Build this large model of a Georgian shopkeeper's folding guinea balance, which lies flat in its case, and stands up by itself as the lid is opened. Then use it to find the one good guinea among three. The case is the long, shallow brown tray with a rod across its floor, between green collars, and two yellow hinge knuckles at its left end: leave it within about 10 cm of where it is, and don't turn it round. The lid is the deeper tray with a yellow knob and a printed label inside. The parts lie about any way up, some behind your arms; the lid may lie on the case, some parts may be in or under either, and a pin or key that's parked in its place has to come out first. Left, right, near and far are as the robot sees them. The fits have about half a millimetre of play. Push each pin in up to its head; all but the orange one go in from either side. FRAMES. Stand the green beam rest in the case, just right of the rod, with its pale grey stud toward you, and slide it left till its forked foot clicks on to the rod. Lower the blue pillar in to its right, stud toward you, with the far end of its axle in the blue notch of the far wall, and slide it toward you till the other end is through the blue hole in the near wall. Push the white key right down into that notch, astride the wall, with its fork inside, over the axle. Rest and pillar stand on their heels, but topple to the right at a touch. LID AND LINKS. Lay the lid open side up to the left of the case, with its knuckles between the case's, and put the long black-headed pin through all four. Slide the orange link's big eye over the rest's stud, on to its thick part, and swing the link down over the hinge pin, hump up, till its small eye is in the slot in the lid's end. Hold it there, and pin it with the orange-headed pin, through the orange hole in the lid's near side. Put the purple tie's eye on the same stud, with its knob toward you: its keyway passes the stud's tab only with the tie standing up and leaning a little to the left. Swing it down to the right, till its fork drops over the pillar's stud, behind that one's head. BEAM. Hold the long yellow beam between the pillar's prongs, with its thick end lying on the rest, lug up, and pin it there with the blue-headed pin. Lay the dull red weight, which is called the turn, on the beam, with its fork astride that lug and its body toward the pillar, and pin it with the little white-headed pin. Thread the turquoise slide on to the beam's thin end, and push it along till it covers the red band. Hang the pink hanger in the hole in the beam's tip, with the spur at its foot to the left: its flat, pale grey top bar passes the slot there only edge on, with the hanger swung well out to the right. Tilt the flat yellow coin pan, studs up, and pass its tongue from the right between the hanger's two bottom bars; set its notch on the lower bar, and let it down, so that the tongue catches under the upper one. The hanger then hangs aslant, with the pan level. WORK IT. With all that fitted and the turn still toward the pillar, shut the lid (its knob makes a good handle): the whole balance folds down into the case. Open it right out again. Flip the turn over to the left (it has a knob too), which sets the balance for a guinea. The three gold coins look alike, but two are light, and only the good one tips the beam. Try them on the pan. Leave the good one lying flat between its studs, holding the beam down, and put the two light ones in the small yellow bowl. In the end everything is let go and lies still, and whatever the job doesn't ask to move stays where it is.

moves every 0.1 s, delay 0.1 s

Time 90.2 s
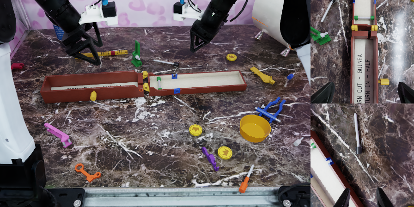C545 R527615424465593511550508586035 L459597396549587499504497400089

R481511504504494505495
R482511503503494505495
R482510502503495504500
R484510501502495504500
R486509500502496504500
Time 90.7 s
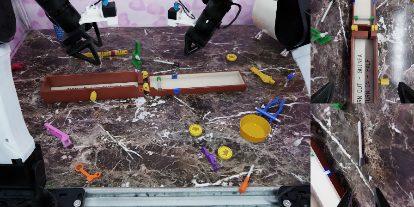C545 R522619425461591512546508589028 L459597396549587499504497400089

R487509500502496504500
R488510499501496503500
R487509499501496503500
R489507499501496502500
R491504499501497502500
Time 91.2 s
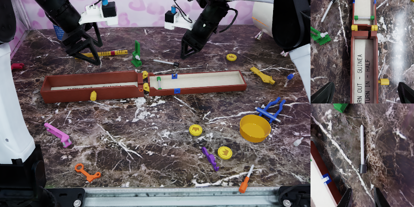C545 R520622425459590511544509590028 L459597396549587499504497400089

R493501499502497502500
R493500499502498502500
R494500499502498501500
R494500498
R495499499
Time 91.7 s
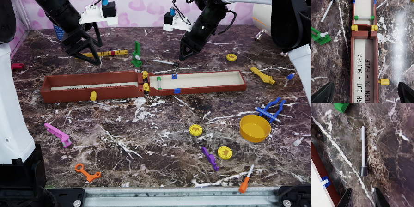C545 R519622425458590512543508590028 L459597396549587499504497400089

R497498499
R499498500
R500497501
R500496501
R501496500
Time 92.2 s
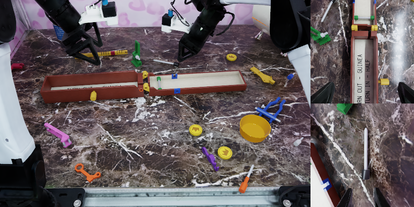C545 R518623425457590511541508591028 L459597396549587499504497400089

R501497500
R500497500
R500496501
R500496501
R500496501
R502498503500500501500
R503500505501501502500
R503503506
R501506506
R499511504500500502500
R497516503
R498518502
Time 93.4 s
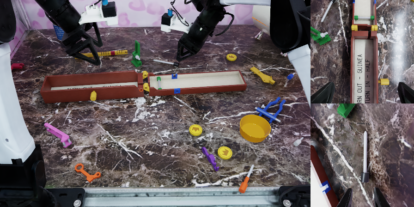C545 R516623426455588513541507591028 L459597396549587499504497400089

R498520501
R498522502
R499523501
R499525501497501499500
R498528500497501498500
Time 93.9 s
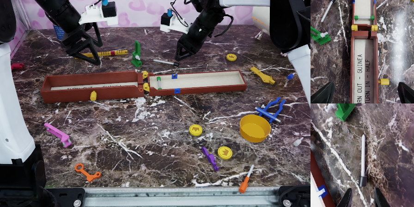C545 R516624427454587515540506591028 L459597396549587499504497400089

R498527499496501498500
R498526498496501498500
R497524498497501498500
R498521499497501499500
R499520499497501499500
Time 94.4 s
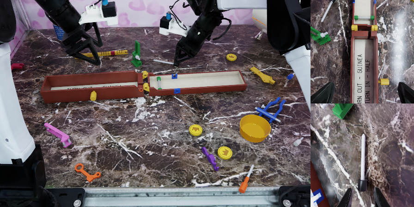C545 R515626427454587515540506592028 L459597396549587499504497400089

R500521498496501498500
R501521498496501498500
R500521498496501498500
R500519498497501498500
R500515499497501499500
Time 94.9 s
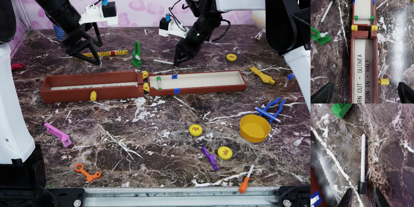C545 R515630427455588513540507591028 L459597396549587499504497400089

R500508500
hold
hold
hold
R500499501501501500495
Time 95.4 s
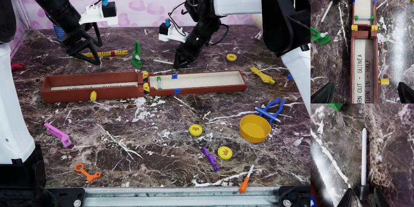C545 R515632427455589512541509591028 L459597396549587499504497400089

R500499501501501500495
R500499501500500500490
R501500499500500499490
R501500499500500499490
R501500499500500499492
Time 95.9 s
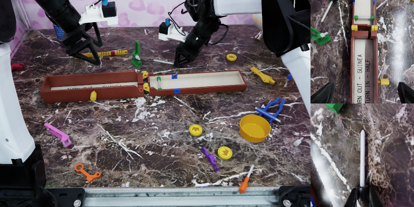C545 R515631427455588513541508591014 L459597396549587499504497400089

R501500499500500499493
R501500499500500499494
R501500499500500499495
R501500499500500499505
hold
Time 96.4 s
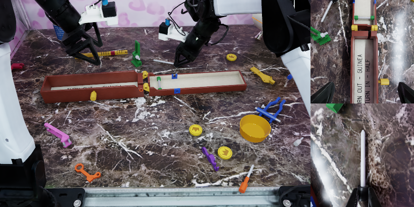C545 R515631427455588513541508591013 L459597396549587499504497400089

hold
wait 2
R503489499 L500515500502500496500
R504478500 L499530500503501492500
R504473501 L499534499504501491500
R505461497501501501500 L500532503507501489496
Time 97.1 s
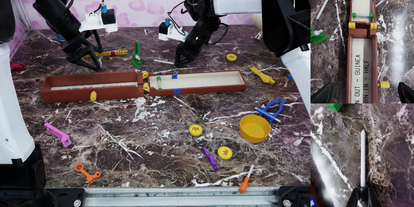C545 R516630426457590511542509590013 L458605394552585498505494400089

R504451493502502502500 L503532508510501487500
R504447492503502503500 L503530507509502487500
R504448481504505504500 L503519508508502491500
R505457470503509503500 L504507509507502494500
R505466463502511503500 L505499506506502496500
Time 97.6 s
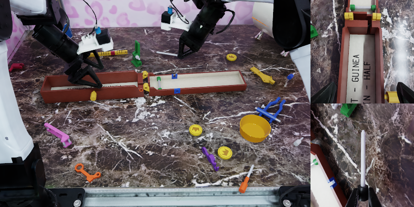C545 R519619419459591511545509589013 L458615395561579503505500400086

R499468467505514504500 L504498502503501497500
R496470471507517505500 L503499500
R495472475508518505500 L503500498
R492474476508520505500 L502500498
R491476476508522505500 L501500498
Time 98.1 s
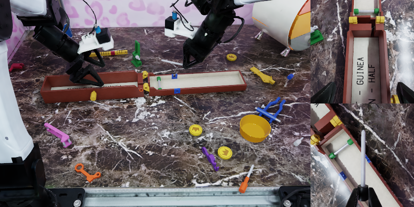C545 R519613400464592518559507581013 L458615396563578504505502400086

R492479482507520505500
R490481481507521505500
R489483480507523505500
R491486485506520505500
R488487483507522505500
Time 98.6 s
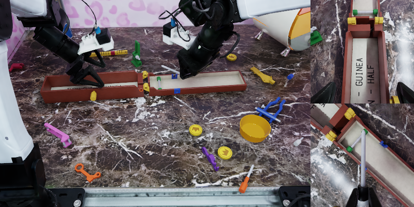C545 R516612385471592527574503567013 L459615396563577504504502400086

R486488483507525505500
R490489488507521505500
R485491485506522506500
R484494485507525506500
R489494492506521505500
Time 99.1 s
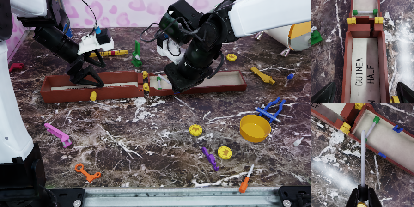C545 R511613375480591536587499550013 L459615396563577504504502400086

R483498488506522505500
R482504488505525504500
R487505494505521503500
R481509492504521503500
R481507497504521504500
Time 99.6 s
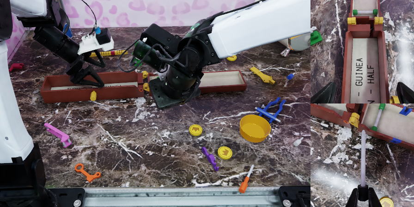C545 R504617366488590542594497533013 L459615396563577504504502400086

R478506499505521504500
R480508500504518503500
R484507504504515503500
R488505508504513503500
R490503509504511502500
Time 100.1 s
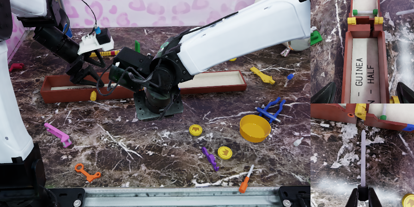C545 R497622364495589546599497515013 L459615396563577504504502400086

R490501507503508502500
R490501507503507502500
R491501506503506502500
R491502506503506501500
R492502506503506501500
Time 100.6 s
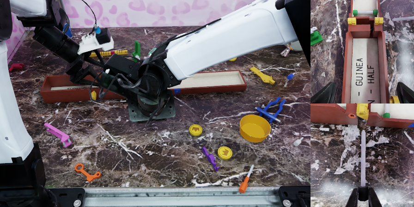C545 R494624364497588547600498509013 L459615396563577504504502400086

R494500506503504501500
R497498506503503501500
R498496507502503501500
R498496507502502501500
R497496507502502501500
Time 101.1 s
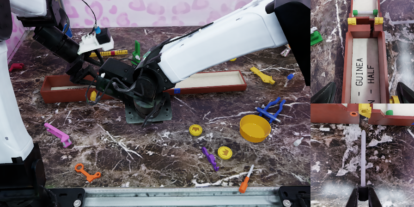C545 R493625364498588547600498507013 L459615396563577504504502400086

R497497506502502501500
R498497506502502501500
R500499505
R501500503
R500500502
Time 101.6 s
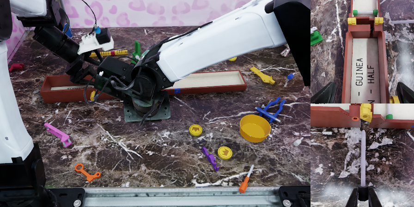C545 R492624365498587549600499505013 L459615396563577504504502400086

hold
hold
hold
L504507500
L507513500500501501500
L507512501
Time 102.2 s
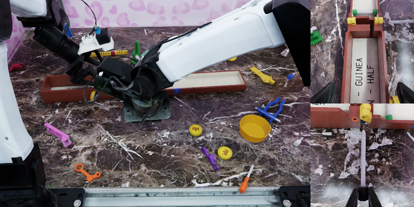C545 R492625365499587549600499505013 L459616395563577504504502400086

L508513504
L509515504
L508516503
L508517503
L508517504
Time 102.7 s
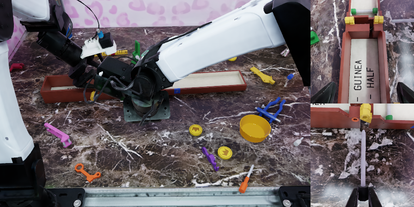C545 R492625365499587549600499505013 L460618395563577506504504400086

L507516503
L508518501
L508519501
L507518501497500502500
L506518501497500502500
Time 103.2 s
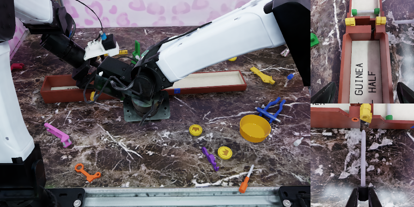C545 R492625365499587549600499505013 L462620396563577506504504400086

L506517502
L505516501
L504515500
L503514500
L503514500
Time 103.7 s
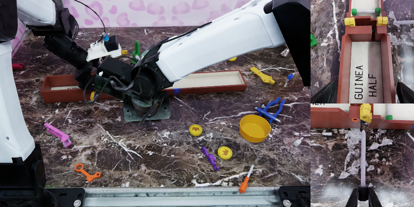C545 R492625365499587549600499505013 L463621396563577506505504400086

L503513500498501501494
L503513500498501501494
L502511500498501501488
L501507500499500501488
L500502501500500501488
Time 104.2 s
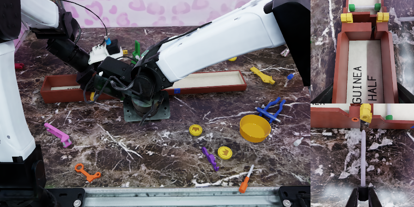C545 R492625365499587549600499505013 L464624396563578504504502400072

L500500501500500500488
L500500501500500500494
L500500501500500500494
L500500501500500500494
L500500501500500500504
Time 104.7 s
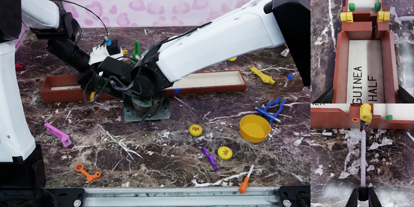C545 R492625365499587549600499505013 L464624396563578504504502400072

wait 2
R501500504
R501500507501501500500
R501500507
R501501508502500500500
R501502508
R500502509503500500500
R500502510503500500500
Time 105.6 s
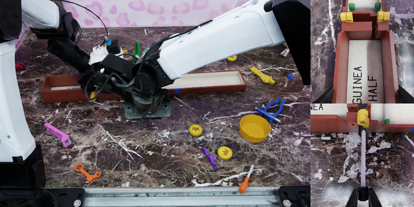C545 R492624367499587550600500503013 L464624396563578504504502400072

R500502508
R500503505
R500502504
R500503503
R500503502
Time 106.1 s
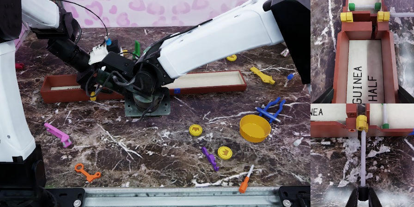C545 R492624368498586550600500503013 L464624396563578504504502400072

R501503502
R501503502
R501502501
R502502500
R503502500
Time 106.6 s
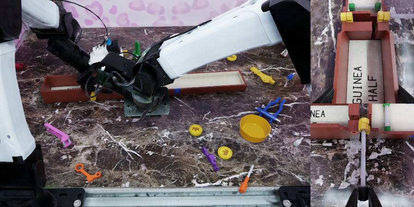C545 R492624369498585552600500504013 L464624396563578504504502400072

R503502499
R502502499
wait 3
R498499498
R496499496500499501500
R496499496
R498499498
R498499498
R498499498
R498499498
R498499498
R498499498
R498499498
R498499498
